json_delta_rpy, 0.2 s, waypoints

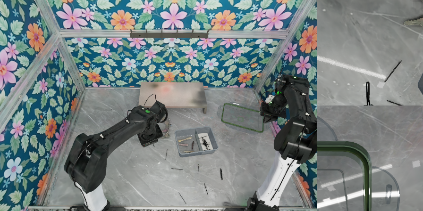R 384 -441 155, -2 1 -100, -34 -94 0, 1. L 286 99 121, 11 -9 -99, 39 -91 12, 1. Camera -117 69 886, 63 0 -78, 0 -100 0

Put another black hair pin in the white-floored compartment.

{"right": {"position": {"x": 0.1, "y": 0.0, "z": 0.0}, "grip": 0.00}, "left": {"position": {"x": 19.0, "y": -87.7, "z": -3.4}, "rotation": {"roll": -4.9, "pitch": -5.9, "yaw": -3.3}, "grip": 0.00}}
